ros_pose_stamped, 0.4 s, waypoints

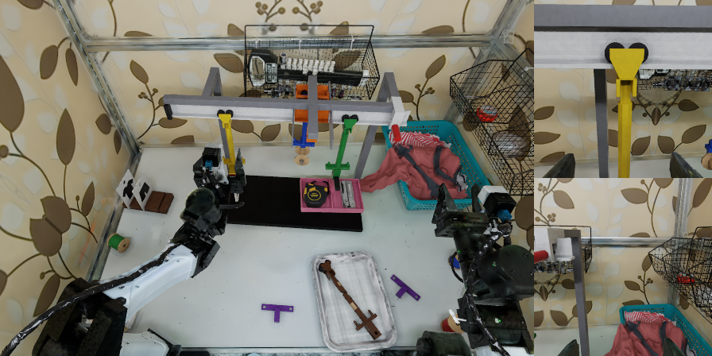R 259 -325 365, 98 -7 18, -7 -100 0, 58. L 399 161 335, 98 -8 16, -8 -100 1, 68. Camera -115 49 881, 62 2 -78, 0 -100 -2
right_pose: {position: {x: 0.2592, y: -0.3255, z: 0.3646}, orientation: {x: 0.641, y: -0.024, z: 0.766, w: 0.026}}
right_gripper: {position: 0.0579}
left_pose: {position: {x: 0.3991, y: 0.1612, z: 0.3350}, orientation: {x: 0.648, y: -0.024, z: 0.761, w: 0.035}}
left_gripper: {position: 0.0677}

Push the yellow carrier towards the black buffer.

right_gripper: {position: 0.0574}
left_pose: {position: {x: 0.4316, y: 0.1585, z: 0.3300}, orientation: {x: 0.650, y: -0.024, z: 0.759, w: 0.041}}
left_gripper: {position: 0.0678}
